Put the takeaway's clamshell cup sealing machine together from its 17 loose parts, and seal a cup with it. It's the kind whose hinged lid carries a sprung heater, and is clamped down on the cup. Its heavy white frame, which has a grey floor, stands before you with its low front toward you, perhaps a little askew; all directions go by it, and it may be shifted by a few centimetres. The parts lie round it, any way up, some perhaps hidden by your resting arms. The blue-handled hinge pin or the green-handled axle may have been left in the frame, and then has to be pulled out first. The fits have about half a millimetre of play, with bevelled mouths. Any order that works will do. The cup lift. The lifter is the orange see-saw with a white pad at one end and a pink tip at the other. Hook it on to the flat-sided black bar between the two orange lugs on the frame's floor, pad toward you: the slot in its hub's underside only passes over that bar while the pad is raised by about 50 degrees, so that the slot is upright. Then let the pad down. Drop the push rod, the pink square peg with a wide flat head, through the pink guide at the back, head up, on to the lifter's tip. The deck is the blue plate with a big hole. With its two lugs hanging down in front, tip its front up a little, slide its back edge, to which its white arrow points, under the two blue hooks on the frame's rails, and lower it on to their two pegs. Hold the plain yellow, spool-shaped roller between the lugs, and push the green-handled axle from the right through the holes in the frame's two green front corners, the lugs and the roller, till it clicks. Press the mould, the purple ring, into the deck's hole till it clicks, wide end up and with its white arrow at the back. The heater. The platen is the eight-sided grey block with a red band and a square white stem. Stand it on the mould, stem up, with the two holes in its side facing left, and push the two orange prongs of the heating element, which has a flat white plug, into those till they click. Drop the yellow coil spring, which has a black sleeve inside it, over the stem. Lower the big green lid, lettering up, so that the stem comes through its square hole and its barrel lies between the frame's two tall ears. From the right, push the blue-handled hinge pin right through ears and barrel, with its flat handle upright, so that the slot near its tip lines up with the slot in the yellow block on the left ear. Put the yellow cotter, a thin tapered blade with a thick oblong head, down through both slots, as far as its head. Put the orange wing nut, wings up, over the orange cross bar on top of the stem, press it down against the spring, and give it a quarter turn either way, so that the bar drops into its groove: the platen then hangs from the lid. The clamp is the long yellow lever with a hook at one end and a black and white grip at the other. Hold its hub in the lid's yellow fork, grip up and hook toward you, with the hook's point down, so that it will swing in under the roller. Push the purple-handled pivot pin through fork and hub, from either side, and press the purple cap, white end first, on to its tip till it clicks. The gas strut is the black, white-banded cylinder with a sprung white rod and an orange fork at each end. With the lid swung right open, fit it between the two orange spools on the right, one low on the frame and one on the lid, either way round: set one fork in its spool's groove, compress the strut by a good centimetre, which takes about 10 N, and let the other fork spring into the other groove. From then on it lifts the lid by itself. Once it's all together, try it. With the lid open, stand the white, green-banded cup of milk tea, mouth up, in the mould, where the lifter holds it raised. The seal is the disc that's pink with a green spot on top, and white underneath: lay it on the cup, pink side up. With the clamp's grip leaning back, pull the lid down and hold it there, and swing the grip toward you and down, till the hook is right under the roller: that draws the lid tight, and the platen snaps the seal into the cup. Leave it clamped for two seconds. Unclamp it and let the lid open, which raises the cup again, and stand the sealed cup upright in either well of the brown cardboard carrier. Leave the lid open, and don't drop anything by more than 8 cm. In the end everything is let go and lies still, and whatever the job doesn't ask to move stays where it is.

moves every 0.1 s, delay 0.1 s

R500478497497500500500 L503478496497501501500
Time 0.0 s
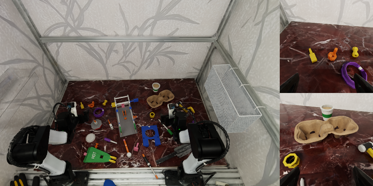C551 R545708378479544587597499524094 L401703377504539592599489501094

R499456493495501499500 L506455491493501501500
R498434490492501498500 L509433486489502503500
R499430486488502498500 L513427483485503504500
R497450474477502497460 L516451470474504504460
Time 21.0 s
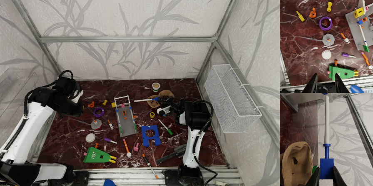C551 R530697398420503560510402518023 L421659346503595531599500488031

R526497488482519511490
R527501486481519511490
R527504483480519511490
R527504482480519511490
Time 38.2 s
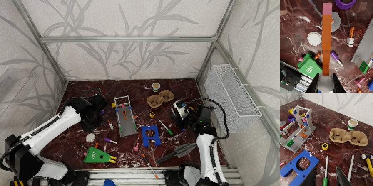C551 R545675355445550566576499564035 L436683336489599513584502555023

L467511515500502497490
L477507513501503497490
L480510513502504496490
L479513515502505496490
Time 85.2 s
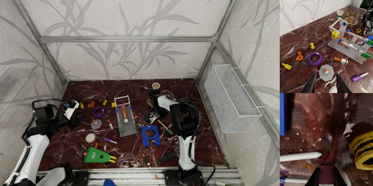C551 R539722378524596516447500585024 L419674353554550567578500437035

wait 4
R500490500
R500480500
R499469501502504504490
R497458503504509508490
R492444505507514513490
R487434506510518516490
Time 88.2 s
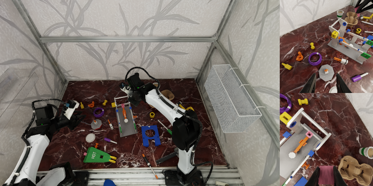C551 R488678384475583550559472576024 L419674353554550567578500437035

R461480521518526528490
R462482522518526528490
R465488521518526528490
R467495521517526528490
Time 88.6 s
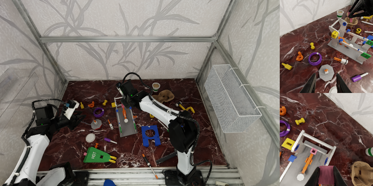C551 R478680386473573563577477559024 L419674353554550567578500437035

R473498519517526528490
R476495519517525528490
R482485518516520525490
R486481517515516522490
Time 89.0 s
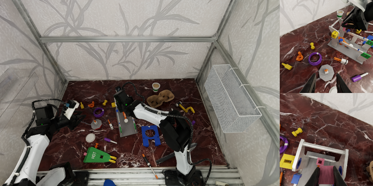C551 R472690387477565573590486540024 L419674353554550567578500437035

R489480515514513519490
R490483513513511517490
R489486510511508514490
R489487508509505511490
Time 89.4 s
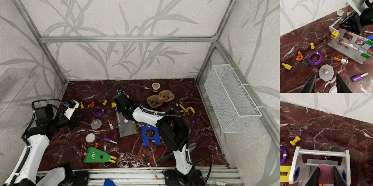C551 R472692389479558579595493530024 L419674353554550567578500437035

R490485508509504510490
R490486508509503509490
R490488508508503509490
R490489509507503509490
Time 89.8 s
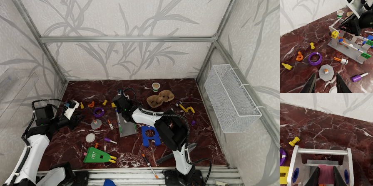C551 R471693389480557580596494528024 L419674353554550567578500437035

R490485509507503509490
R490480509508502510490
R490478509508502510490
R491478509508502510490
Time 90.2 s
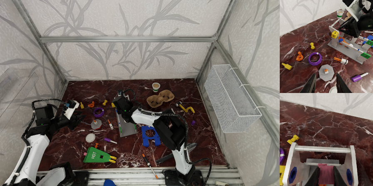C551 R471696389481558579596493528024 L419674353554550567578500437035

R490477509508502510490
R491478509508502509490
R490478509508502509490
R491478509508502509490
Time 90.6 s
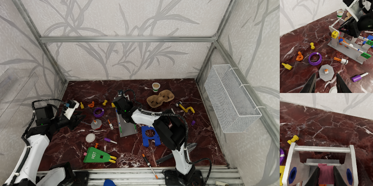C551 R471696389481557580596494527024 L419674353554550567578500437035

R491478509508501508490
R492479509508501507490
R492480509507501507490
R492480510507501507490
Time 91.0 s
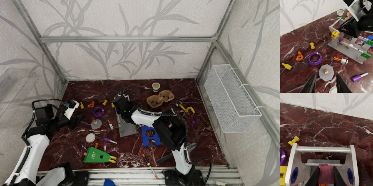C551 R471695388481556580596495527024 L419674353554550567578500437035

R493480510507501507490
R493480510507500507490
R493481509507500507490
R492481509507500507490
R492481509507500507490
R492481509507500507490
R492481509507500507490
R492481509507500507490
R492481509507500507490
R492472509507500507490
R492464510507500507490
R492457510507498505490
R492450510506497504490
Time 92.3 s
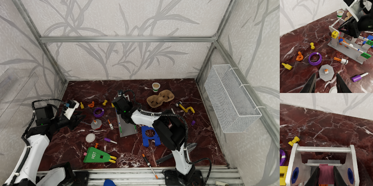C551 R471695388481556581596495526025 L419674353554550567578500437035

R495444508504491499490
R498441507502487495490
R501445507503489497490
R505462501501492497490
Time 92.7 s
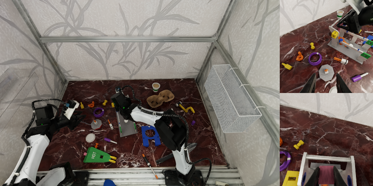C551 R468685391476554581595494532025 L419674353554550567578500437035

R506488492497494494490
R505503490495495493490
R517488486495496494490
R528471483496498496490
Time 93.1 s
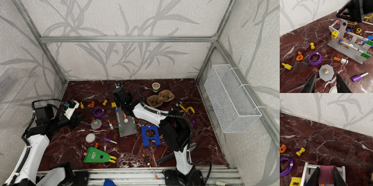C551 R469678393474551582594494533025 L419674353554550567578500437035

R538453478497499498490
R545445478
R547450477497501498490
R545461476495501497490
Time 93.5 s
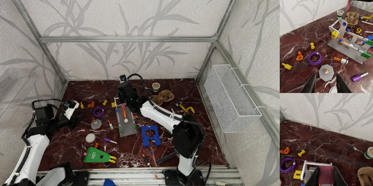C551 R476664390473549583594495534025 L419674353554550567578500437035

R522493484494502498490
R501518492495503499490
R485538499495503499490
R479550503495503499490
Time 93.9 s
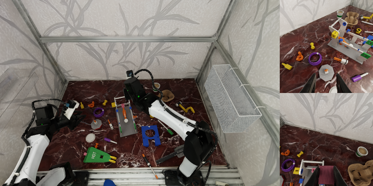C551 R485652387474547584595498530025 L419674353554550567578500437035

R476554505496502499490
R477551506497503499490
R478545507499503500490
R479539506500503501490
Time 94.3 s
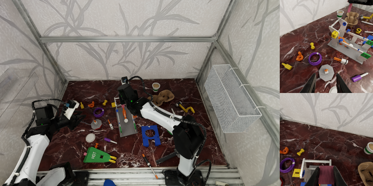C551 R477668389476550583596498529025 L419674353554550567578500437035

R482539505
R486536504
R489532503499503500490
R494530500
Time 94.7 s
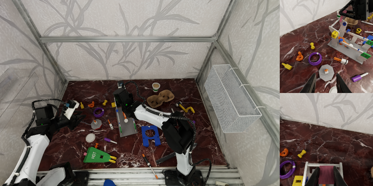C551 R470677391476548584596500528025 L419674353554550567578500437035

R497528498
R499527497498501498490
R500523497498501497490
R501523496497501497490
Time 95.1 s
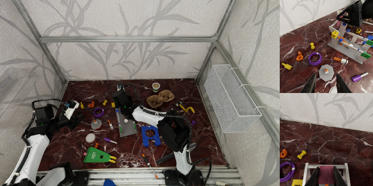C551 R469681392476547585596502526025 L419674353554550567578500437035

R501523496497501497490
R502525495497501497490
R502527495497501496490
R502528494497500496490
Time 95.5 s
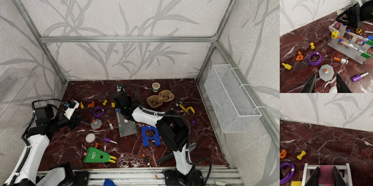C551 R468683393476546585597502526025 L419674353554550567578500437035

R502523495497500496490
R502520495497500496490
R501517495497500496490
R502517495497500496490
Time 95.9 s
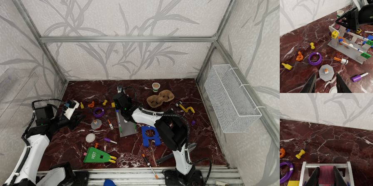C551 R468685393476546586597502526025 L419674353554550567578500437035

R502517495496500496490
R502518494496500496490
R502517495496500496490
R502514495497500496490
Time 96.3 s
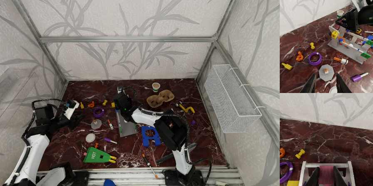C551 R468687392476546585597502526025 L419674353554550567578500437035

R503508497498501497490
R503504498
R503502499
hold
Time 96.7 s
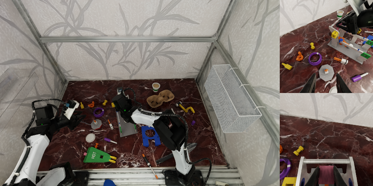C551 R469689391478549585597500526025 L419674353554550567578500437035

hold
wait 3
R500501499
R500504497500499499490
R500504497
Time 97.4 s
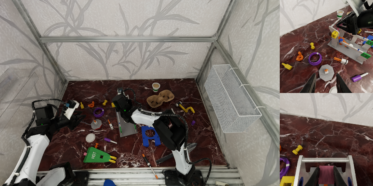C551 R469690391478549584597499525025 L419674353554550567578500437035

hold
R498497500
R498496501
R498496501
R498496501
R498496501
R498497501
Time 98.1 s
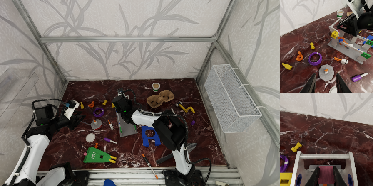C551 R470692390479551584597498525025 L419674353554550567578500437035

R499497501
R499497501
R499498500
hold
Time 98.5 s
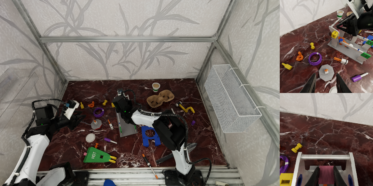C551 R469692390478550584597498526025 L419674353554550567578500437035

hold
R500501500
R500503500
R500505500501500501490
R499507500
R499509501
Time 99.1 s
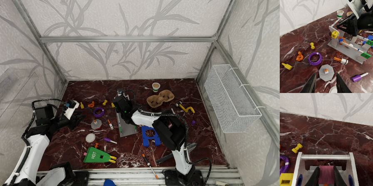C551 R469692390478549584597499526025 L419674353554550567578500437035

R498511501
R499512501
R499515501
R499516501
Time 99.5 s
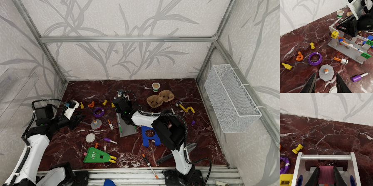C551 R469693391477547585597500526025 L419674353554550567578500437035

R500515501
R501513501
R501510501
R501507501
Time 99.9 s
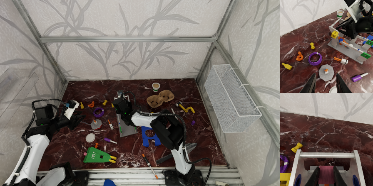C551 R469695390477548585597499526025 L419674353554550567578500437035

R501507501
R501507501
R501507501
R501505501
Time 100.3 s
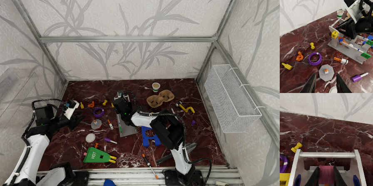C551 R469696391477548585597499526025 L419674353554550567578500437035

R501502501
hold
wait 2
R500499500500500501514
R500499500500500501508
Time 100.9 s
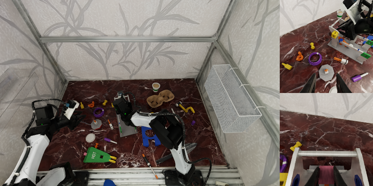C551 R469697391478548585597499526025 L419674353554550567578500437035

R500500500500500501507
R500500499
R502495491
R504491482
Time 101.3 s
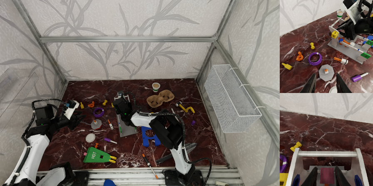C551 R469697390478548585597499526033 L419674353554550567578500437035

R506482477
R505468475
R509462470501501503500
R517468465499503502500
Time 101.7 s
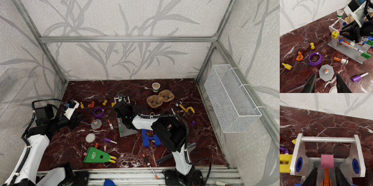C551 R470698385477550583596498528033 L419674353554550567578500437035

R520480467497504500500
R523491465494505498525
R526498463491505497525
R531501458489506496513
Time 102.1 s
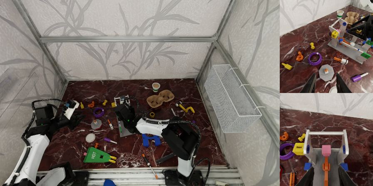C551 R474690374477552582596501527050 L419674353554550567578500437035

R526499467492505497500
R526500467492506497500
R528504465491506497500
R532507459489506496500
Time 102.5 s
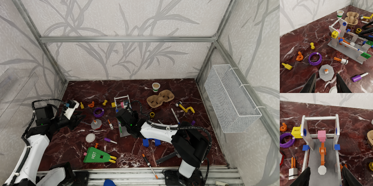C551 R480690366479558579597502524057 L419674353554550567578500437035

R527504467492505497500
R528504467492505497500
R530507465491506496500
R533510459490506495500
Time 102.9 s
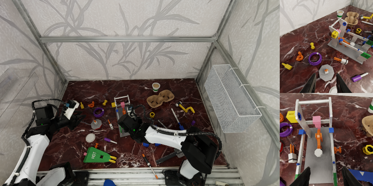C551 R486692356482564574598503521057 L419674353554550567578500437035

R528506467492505495500
R530509468492505495500
R532511466491506495500
R535514460490506494500
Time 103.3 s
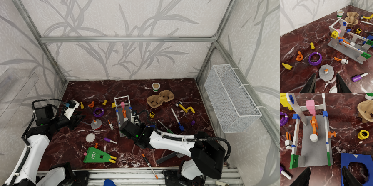C551 R492695344485571568598504518057 L419674353554550567578500437035

R529510467492505495500
R530513468491505495500
R530516470491505495500
R530517468490505494500
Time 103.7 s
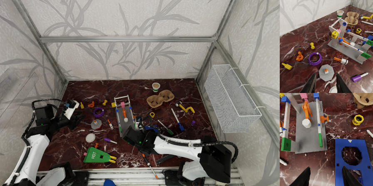C551 R499698335488576564599503514057 L419674353554550567578500437035

R527515471491504495500
R523511476492504495500
R521512482494503496500
R518512486495502496500
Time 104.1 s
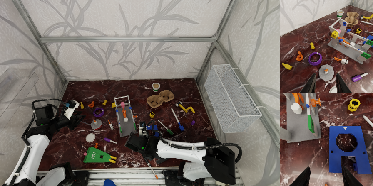C551 R503703328491581559599503511057 L419674353554550567578500437035

R517513489496501496500
R513510491497501496500
R510508492498500497500
R508507493
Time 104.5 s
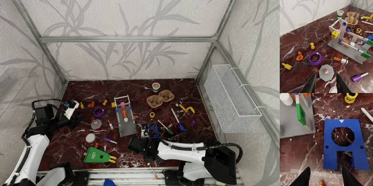C551 R507706326494582556599501510057 L419674353554550567578500437035

R509509493
R509507493
R507504494
R506501496
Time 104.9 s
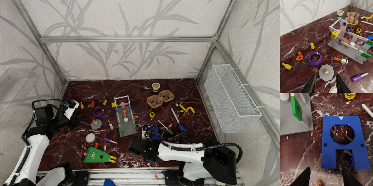C551 R508709325494583556599500510057 L419674353554550567578500437035

R505499496
R506500496
R507500496
R507500497
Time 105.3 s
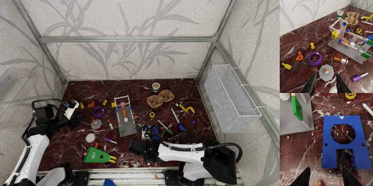C551 R507709325493583556599501510057 L419674353554550567578500437035

R507501497
R506501497
R504501498
R503501499
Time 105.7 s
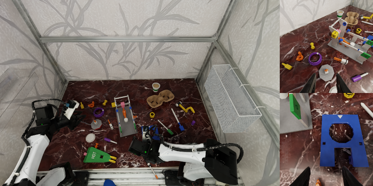C551 R509709324495583555599500510057 L419674353554550567578500437035

hold
hold
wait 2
R498507506
R498512510
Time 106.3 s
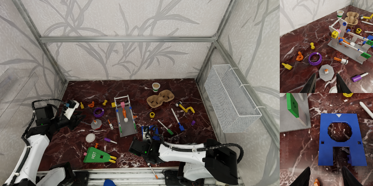C551 R509709324495583555599499510057 L419674353554550567578500437035

R496516513
R495514512
R492511511
R492509510
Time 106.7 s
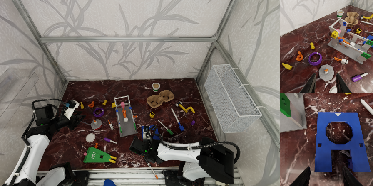C551 R510713326497583555600498509057 L419674353554550567578500437035

R493509510
R494509509
R494509508
R494509508
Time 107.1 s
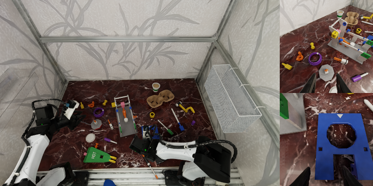C551 R509715328496583555600498510057 L419674353554550567578500437035

R495510508
R495507507
R495505505
R495502504
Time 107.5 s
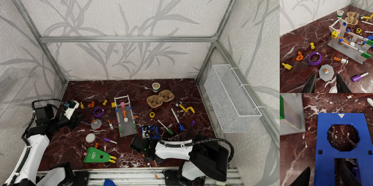C551 R509718329496583555600498510057 L419674353554550567578500437035

R496502504
R497503503
R497503503
R498502503
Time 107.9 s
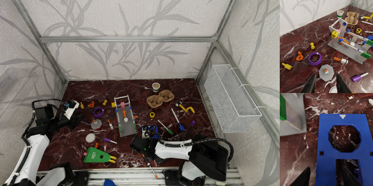C551 R508718330495583555599499510057 L419674353554550567578500437035

R499501502
hold
hold
hold
